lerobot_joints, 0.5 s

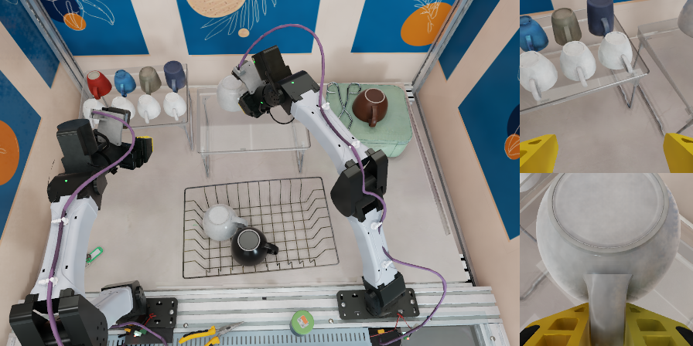R joints 30 130 135 -54 -8 -11, 499 7 219, 50 44 -75, 68 -73 2, 16. L joints 8 65 57 -24 20 11, 362 291 261, 83 -23 -51, -27 -96 1, 70. Camera -144 2 964, 49 -2 -87, -4 -100 0
{"right_j1.pos": 29.9, "right_j2.pos": 129.9, "right_j3.pos": 135.2, "right_j4.pos": -53.5, "right_j5.pos": -7.6, "right_j6.pos": -10.6, "right_grip.pos": 18, "left_j1.pos": 7.9, "left_j2.pos": 65.4, "left_j3.pos": 57.3, "left_j4.pos": -23.8, "left_j5.pos": 19.9, "left_j6.pos": 11.0, "left_grip.pos": 75}

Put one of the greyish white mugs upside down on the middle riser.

{"right_j1.pos": 30.2, "right_j2.pos": 129.6, "right_j3.pos": 132.3, "right_j4.pos": -50.1, "right_j5.pos": -9.9, "right_j6.pos": -11.3, "right_grip.pos": 0, "left_j1.pos": 7.9, "left_j2.pos": 65.4, "left_j3.pos": 57.3, "left_j4.pos": -23.8, "left_j5.pos": 19.9, "left_j6.pos": 11.0, "left_grip.pos": 75}
